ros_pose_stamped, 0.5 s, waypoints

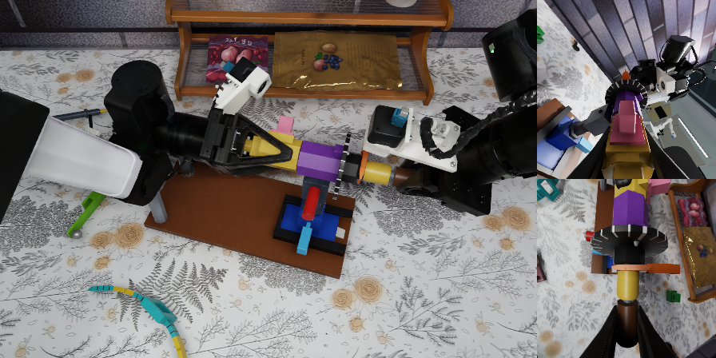R 272 -175 177, 35 41 -84, 93 -24 27, 25. L 313 -23 169, -28 -96 1, -45 14 88, 38. Camera -30 4 590, 59 -2 -81, -2 -100 1
right_pose: {position: {x: 0.2721, y: -0.1754, z: 0.1772}, orientation: {x: -0.739, y: -0.613, z: -0.276, w: 0.048}}
right_gripper: {position: 0.0249}
left_pose: {position: {x: 0.3129, y: -0.0231, z: 0.1694}, orientation: {x: 0.651, y: -0.265, z: 0.071, w: 0.708}}
left_gripper: {position: 0.0380}

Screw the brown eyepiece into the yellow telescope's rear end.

right_pose: {position: {x: 0.2723, y: -0.1753, z: 0.1774}, orientation: {x: -0.739, y: -0.613, z: -0.276, w: 0.048}}
right_gripper: {position: 0.0192}
left_pose: {position: {x: 0.3159, y: -0.0237, z: 0.1670}, orientation: {x: 0.539, y: -0.447, z: 0.285, w: 0.655}}
left_gripper: {position: 0.0327}
